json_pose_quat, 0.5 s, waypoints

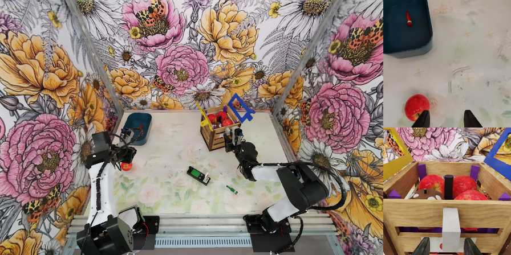R 404 -147 171, 95 31 -8, 31 -95 0, 36. L 278 346 203, 64 -18 -75, -26 -97 1, 36. Camera -138 63 879, 64 -1 -77, 0 -100 1
{"right": {"position": [0.404, -0.147, 0.171], "rotation": [0.106, -0.726, -0.116, -0.670], "gripper": 0.036}, "left": {"position": [0.278, 0.346, 0.203], "rotation": [0.050, 0.927, -0.119, 0.353], "gripper": 0.036}}

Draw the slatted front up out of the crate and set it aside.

{"right": {"position": [0.415, -0.145, 0.178], "rotation": [0.112, -0.719, -0.119, -0.676], "gripper": 0.023}, "left": {"position": [0.278, 0.345, 0.202], "rotation": [0.048, 0.927, -0.121, 0.353]}}
